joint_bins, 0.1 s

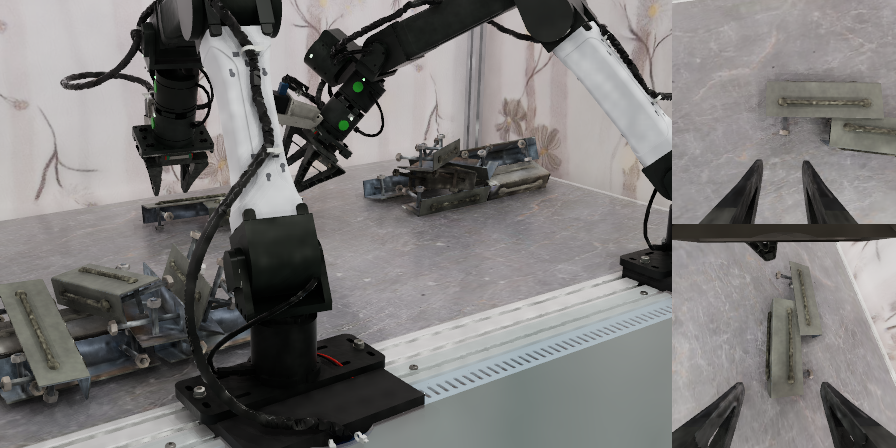R joints 31 132 105 -27 -22 -46, 476 27 83, 30 58 -76, 95 -21 21, 81. L joints -12 123 98 -42 -1 -3, 496 221 86, 40 -4 -92, -12 -99 -1, 39. Camera -628 649 401, 80 -51 -30, -54 -84 0

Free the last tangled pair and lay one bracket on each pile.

129 133 131 131 127 129 216 128 134 131 129 129 128 104
